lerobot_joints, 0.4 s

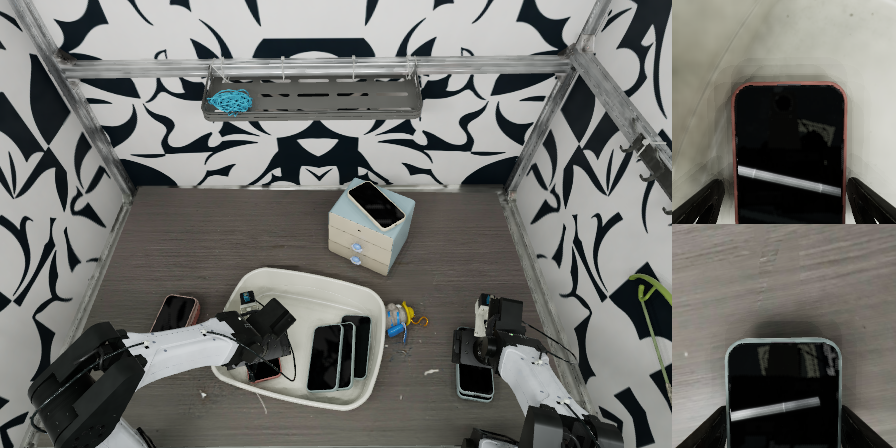R joints -14 70 28 -26 -2 -3, 239 -355 32, 37 -5 -93, -17 -99 -1, 74. L joints -46 96 49 -31 -19 -57, 255 128 20, 36 9 -93, 24 -97 0, 90. Camera -95 -42 910, 62 -1 -78, -1 -100 0
{"right_j1.pos": -13.5, "right_j2.pos": 69.6, "right_j3.pos": 28.0, "right_j4.pos": -26.0, "right_j5.pos": -2.1, "right_j6.pos": -2.9, "right_grip.pos": 82, "left_j1.pos": -45.7, "left_j2.pos": 95.6, "left_j3.pos": 48.7, "left_j4.pos": -30.5, "left_j5.pos": -18.8, "left_j6.pos": -56.6, "left_grip.pos": 100}

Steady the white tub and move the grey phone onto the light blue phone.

{"right_j1.pos": -13.4, "right_j2.pos": 69.2, "right_j3.pos": 28.4, "right_j4.pos": -25.8, "right_j5.pos": -1.8, "right_j6.pos": -2.9, "right_grip.pos": 100, "left_j1.pos": -45.7, "left_j2.pos": 95.6, "left_j3.pos": 48.7, "left_j4.pos": -30.4, "left_j5.pos": -18.7, "left_j6.pos": -56.6, "left_grip.pos": 55}
